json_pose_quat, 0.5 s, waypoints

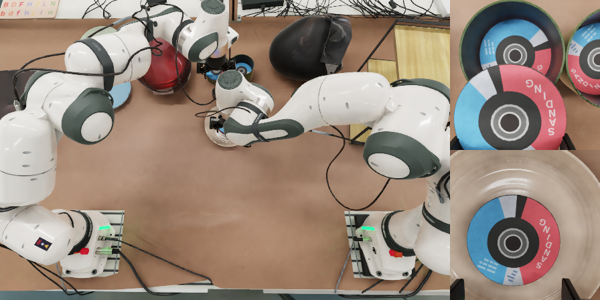R 384 21 47, 0 0 -100, 4 -100 0, 89. L 591 70 108, 3 1 -100, 2 -100 -1, 87. Camera -37 23 1038, 32 1 -95, 0 -100 -2
{"right": {"position": [0.384, 0.021, 0.047], "rotation": [0.001, 1.000, 0.021, -0.002], "gripper": 0.089}, "left": {"position": [0.591, 0.070, 0.108], "rotation": [0.005, -1.000, -0.008, -0.014], "gripper": 0.087}}

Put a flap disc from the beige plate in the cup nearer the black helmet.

{"right": {"position": [0.384, 0.021, 0.046], "rotation": [0.000, 1.000, 0.021, -0.001]}, "left": {"position": [0.593, 0.069, 0.114], "rotation": [0.004, -1.000, -0.009, -0.017], "gripper": 0.071}}
